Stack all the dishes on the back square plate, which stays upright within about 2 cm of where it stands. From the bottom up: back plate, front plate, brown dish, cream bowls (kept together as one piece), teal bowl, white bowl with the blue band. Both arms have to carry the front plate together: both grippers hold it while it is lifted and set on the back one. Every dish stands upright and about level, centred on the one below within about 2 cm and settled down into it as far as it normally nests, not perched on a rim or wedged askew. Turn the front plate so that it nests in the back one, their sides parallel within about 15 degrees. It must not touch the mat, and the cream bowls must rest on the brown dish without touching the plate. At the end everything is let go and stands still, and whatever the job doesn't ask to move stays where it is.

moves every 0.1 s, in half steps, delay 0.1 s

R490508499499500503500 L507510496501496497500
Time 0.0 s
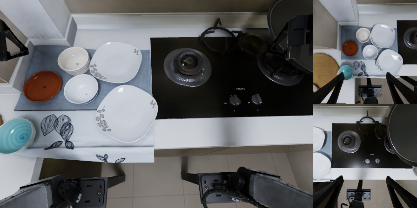C568 R573562305500588548600498503093 L425561301498588547600500504094

R478516500500498507500 L513520491498490494500
R445542499499496517494 L538552478499474484490
R415558500501496528494 L558570468502460477490
R384572500503496538490 L573590458505446471485
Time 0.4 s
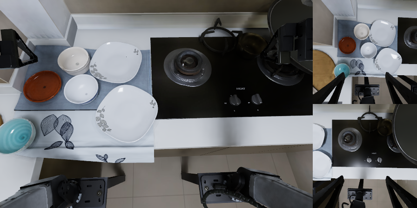C568 R569567305496590544600502505090 L429568298500590543599495509087

R373576505506498546493 L577592461507434467490
R364578510508500550490 L577598468510424463485
R363576516508502554493 L574602472509418461490
R361572520509504556490 L574604474510414460485
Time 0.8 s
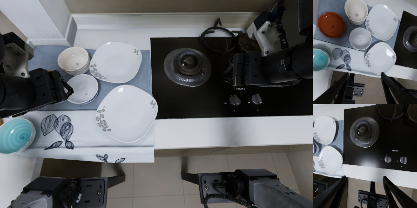C568 R551585301478589539598520509078 L444587287503592540593483532069

R360568523509504556493 L574602474509410459490
R357564525510504557490 L575602476509410459486
R356560527510504557494 L574600479509408459490
R356558530512504559491 L566590484510416463490
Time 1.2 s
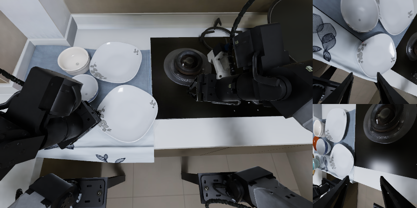C568 R530602299459584536591540509066 L458607278505592538575471560051

R354560531510502560494 L557580490512426466495
R368552532510502553493 L537550502513442475500
R381538533511504547500 L521528510513458483500
R411506535516504537500 L508506516511472488500
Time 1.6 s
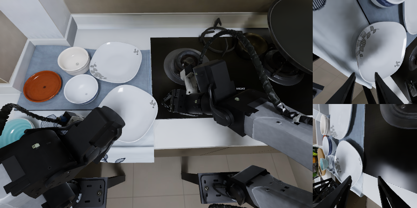C568 R514618298445577533582556507058 L466620273505592540555464576044

R438486533517504530500 L499500513508482495500
R463472528517504523500 L494502506504488500500
R477474519512502516500 L492502503503492501500
R484484508506500510500 L491504501
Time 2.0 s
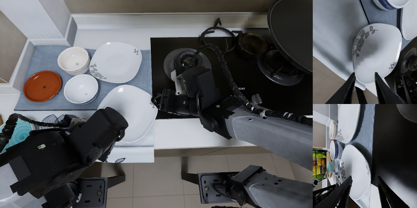C568 R504621302436567538575566508056 L468620275506590544543458580044

R488492503504498507500 L491504501
R488496500 L492504498
R490496499 L494502499
R492498498
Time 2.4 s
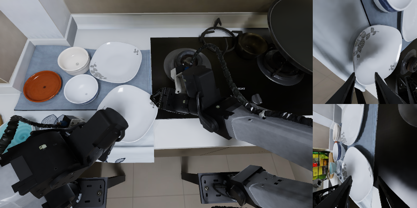C568 R503620303435565540573568509056 L468621275505589545542458580044

R494498499
R496498498
hold
hold
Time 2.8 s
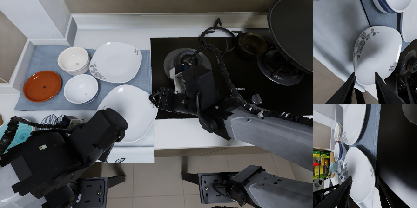C568 R502620303434564540572569510056 L467621275505589545542457580044

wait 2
R498518494 L497520492
R495532489500502500500 L496542483
R494550490 L497552488
R496552500 L504548500
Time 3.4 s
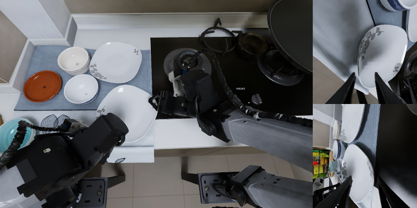C568 R502622301433564539572569510056 L467624274504590544543459580044

R494534513506506501483 L511528514504498495495
R492514517508504502483 L513518517506498494495
R494506513506504501483 L512508516506498494489
R499502513506504501491 L510506512505500497491
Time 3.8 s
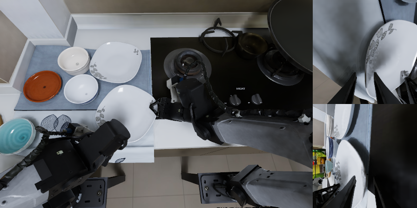C568 R501631300434565537572569509038 L466631272503590543543460581038

R502502511504504500489 L506504510503500498489
R503502508503504498493 L504502507502500499493
R503500508 L502500506
R504502507 L500500504
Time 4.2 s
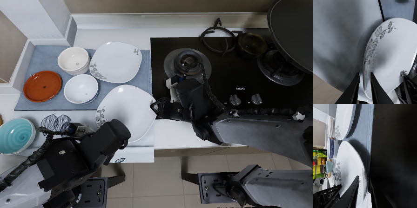C568 R500631300433564538572569510025 L467632273505589544543458580026

R504502507 L500500504
R503502505
R503502505502502499491 L501502502500500500491
R502502503500500500491 L501502502500500500491
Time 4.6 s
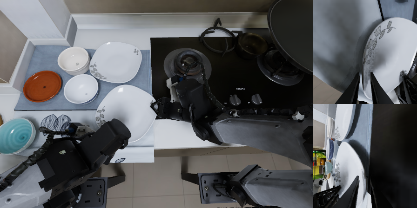C568 R501631301434564540572569509023 L467632274505589545543458580024

R501502502500500500479 L501502502500500500479
R500500500500500500483 L499504498498500501483
R502504499499500498490 L497504495497500502486
R502504499499500498490 L497504495498500501486
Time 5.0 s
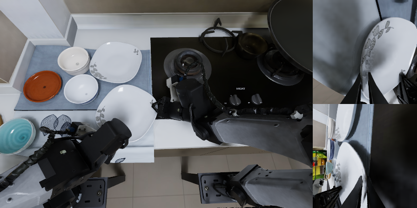C568 R500631301434563540572569509011 L468632274505589546542456579016

R502504499499500498490 L497504495498500501486
R502492499 L497494495
R502480499 L498482497
R502446499 L498446497
R500412500500498500490 L501412497
R498376508504492500490 L502378499501494502490
R492354517508488502490 L500362500502490503490
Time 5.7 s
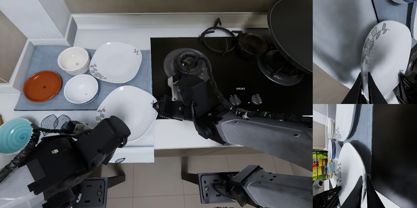C568 R501625300435566537572569505011 L468625273506590544542458580014

R487364532510484501490 L497374514502486503490
R483380544510482501491 L494392525502486503490
R475424573509480499491 L488434555501488502490
R466456600511480498491 L483466582501490502490
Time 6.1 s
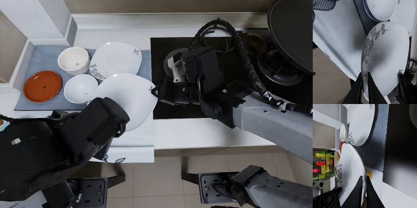C568 R500608305432565534571570508010 L468607277502589545536457583014

R459482621512478500491 L478492604501492502490
R458488631515478502491 L481500616504496502490
R458480638521476503491 L484498624508498502490
R456474644524476504491 L484494631511498502490
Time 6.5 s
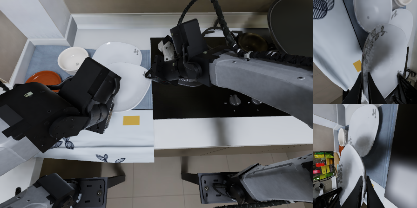C568 R494611322431568525571569508010 L464609292497591541527461588013

R458472646525476506491 L483492634511498502490
R458474646525478506491 L484492636511498502490
R462480638524478504491 L486498627510498501490
R462486631524478504491 L488504619508498502490
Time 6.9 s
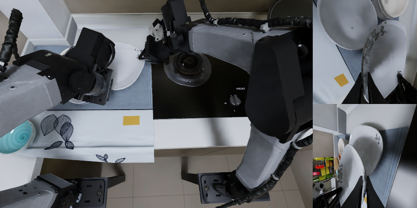C568 R487615344429567520570570514010 L460613312494591541520461590013

R472500601521480503491 L496516590508502502490
R482512573521484503491 L501526565507504500490
R492506540520486502491 L505518537507506500490
R496492527521488503491 L506508525507508503490
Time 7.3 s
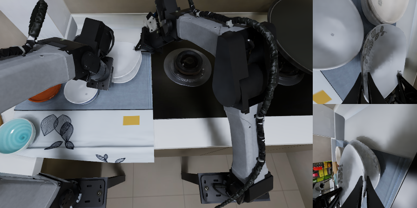C568 R483620358427567517569570518010 L458618324492591541516460590013

R493474523524488504491 L506492520508508502490
R492464524527488504491 L505484518509508504490
R492462524527488504491 L504484517509506504490
R492462524527490504491 L502484515509506504490
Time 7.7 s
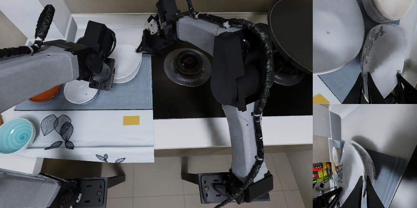C568 R484624359428567516569570516010 L458621325493591540516461591013

R492464524527490504491 L501484516509506504490
R492464524525490506491 L501484516508506505490
R492464521525490506491 L501484513508506505490
R491468520522490505491 L500484512506506506490
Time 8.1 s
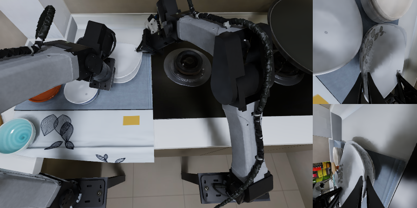C568 R484623360428567517569570517010 L459621326493590542516459590013

R491476513518490503491 L499488506503506505490
R493480507515492502491 L497490499500506504490
R492486503511492502491 L497494495498504504490
R493492500508492502491 L498494494498504504490
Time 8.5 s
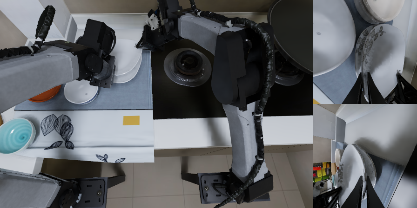C568 R484621362427565520568570522010 L459620328493589546516456588013

R493494497507494500491 L498496494497504502490
R493494497507494500491 L498496494
R494496499504496500491 L498498494
R496496498 L500498493
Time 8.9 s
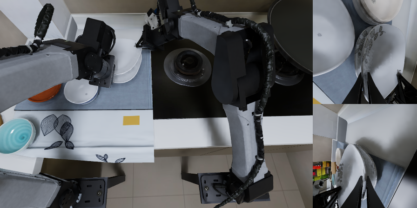C568 R483620362426564520567570524010 L458620328493589545517456588013

R496498498 L501500494
L500500496
L501502497
hold
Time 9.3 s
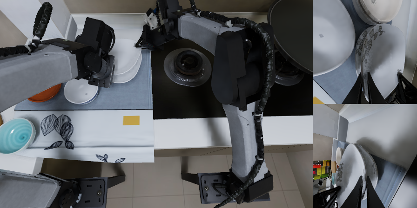C568 R483620362425564519566570526010 L458619327492589545518457588013

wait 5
R501504502505502504491 L503508501503500505490
R502510503508500509491 L503514501506500510490
R503520505511500514491 L504524502511500514490
R506524506512502516490 L508532505512500516490
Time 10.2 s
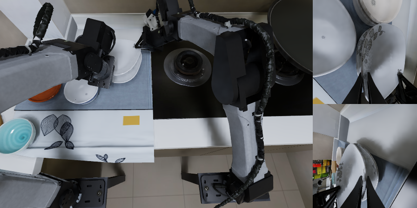C568 R482621361424562519564571528011 L458620327490589545520457588013

R508524509512504516490 L508534509514500515490
R511520514512504516490 L509532513516500514490
R512514519512504511490 L509530518515500509490
R512512519511504510490 L509526518513500506490
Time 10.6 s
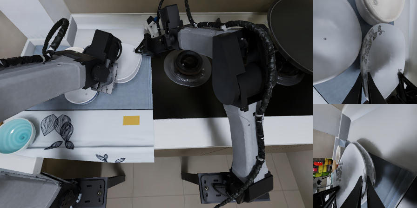C568 R482626360420556521560574531011 L457624326484586548523456587013

R511516514506506506490 L509526513508500505490
R513524509499506503490 L509528506
R513530506497506499490 L507530500500500500490
R511536502494506499490 L505532497
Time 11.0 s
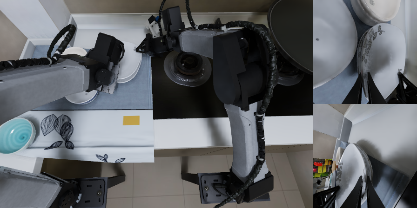C568 R482626362419553524558574534011 L458625328483584551525454585013

R517530504494506499528 L505528490498498501526
R519524504496506500528 L505522485498498501526
R523520502487508501525 L502514485499496498521
R539532499467516500505 L497502492503488493500
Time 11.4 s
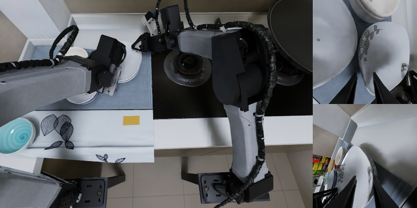C568 R480623364418550527557568547038 L459626326482585549532458585037

R542508492459516502508 L495472496508482490500
R546484490456518505506 L494444499510480489500
R557454478453520501500 L481412500513472487500
R568432462450524499500 L470390505512466485500
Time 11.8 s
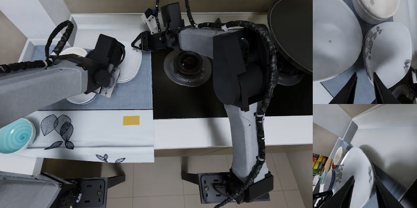C568 R482621365418550528557564551046 L458622323482586547535461585037

R596434432445532492500 L426408492512452485500
R622452406441538485500 L387438479508440486500
R648488379432544479500 L350482462503432486500
R659514370428548477500 L338506461503430486500
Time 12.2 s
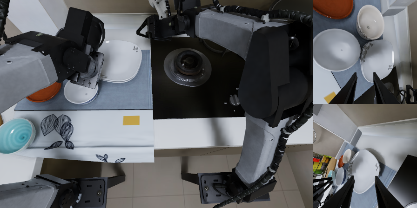C568 R491601359423553534563560549046 L446606321477585547524458588037

R662528366426552476500 L337522459505430485500
R660530360426552476500 L339528460506432484500
R646530364429550479500 L356542468511438484500
R633532370431548480500 L369558477514444484500
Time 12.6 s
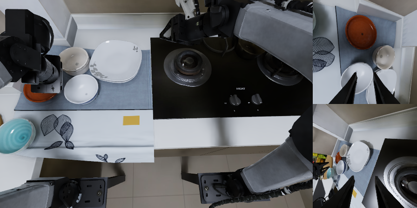C568 R512592345436565541577554535046 L418607312465587534495462592037

R599546392433542488500 L398582489515452486500
R572558412436538496500 L418596505519456488500
R546570428439534501500 L448586519520466490500
R535570440442532506500 L469562527522472493500
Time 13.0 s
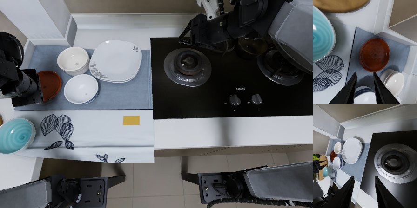C568 R524588336447573542585547526046 L401618305462589523476466591037

R528562447446530508500 L484528534526478496500
R525554451450530511500 L487516532526478496500
R524552452450530511500 L491516523522478493500
R522552453450530511500 L492520517519478493500
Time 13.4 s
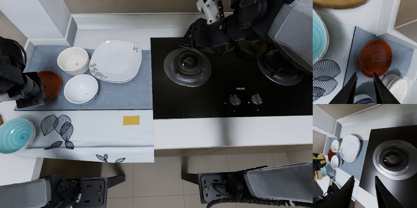C568 R525590335448576540586546523046 L399621307461588525475463590037

R520546457454528510500 L494520516516478492500
R511534465461526510500 L495520515516478492500
R504522473469522510500 L495516515516480492500
R499512484476518511500 L495508515516482495500
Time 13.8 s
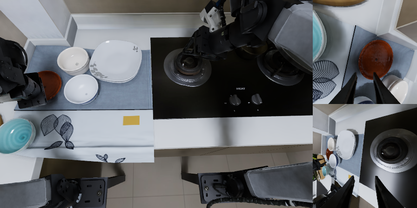C568 R528595330450580534587548513046 L399623307461589525474463589037

R499506491482516509500 L494500513514484496500
R498504497488512508500 L498496511511488498500
R498502501493510504500 L499498506506492498500
R498502504497506502500 L500500500503494498500
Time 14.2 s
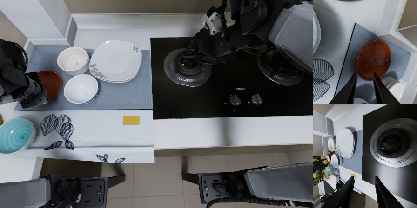C568 R528596328450581531585552504046 L398624309461588528468458585037

R499502506
R499502506
R500502504
R500500504
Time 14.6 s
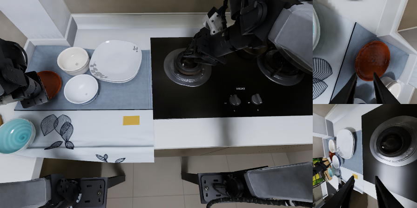C568 R528596328450581530585553501046 L398623309461587529465457583037

R500498504
R499498503
R500498504
R500498504
R500498504
R500498504
R500496504
R499496503
hold
R501498502
R501498502
L495518496
L489536490
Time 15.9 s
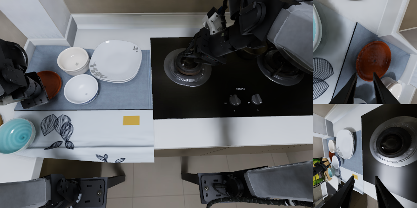C568 R528596329450581531585553501046 L398624308461588528465458584038

L488546493
L492542505
L495526518507502503500
L493514523509502504500
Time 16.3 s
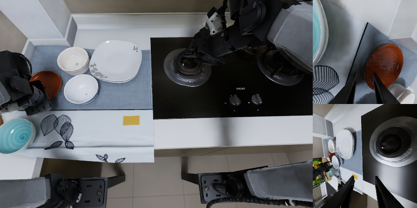C568 R528596329450581531585552501046 L397632305462589525464461585038

L495508522507502503495
L496508519507502503495
L497506514
L498502511
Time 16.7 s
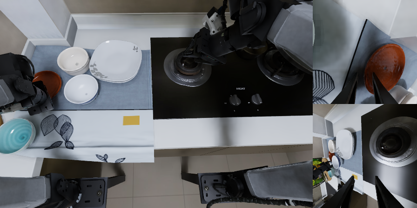C568 R528596329450581531585552501046 L397633306462588527465459585034

L498502508
L500502507
L500502507
L500504507
L500504504
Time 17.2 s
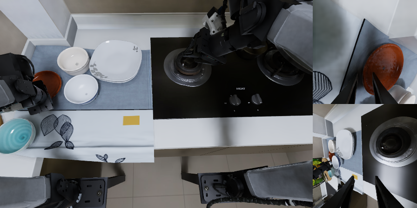C568 R528596329450581531585552501046 L397633307461588528466458584033

L500504504
L503504501
L502504499
L502504496
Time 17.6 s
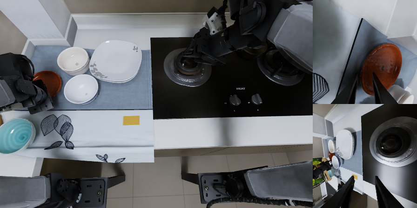C568 R528596329450581531585552501046 L396633308461587529466457583033

L501504497
L502504496
L502504496
L501506497497500499490
L501508497497500499490
L501508497497500499487
L502508499499500498492
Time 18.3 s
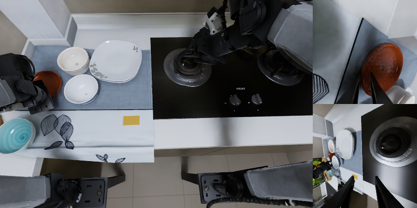C568 R528596329450581531585552501046 L396634308461587529466457584022

L501508497499500498490
L502506499500500500494
L502504499500500500487
L503504498499500498488
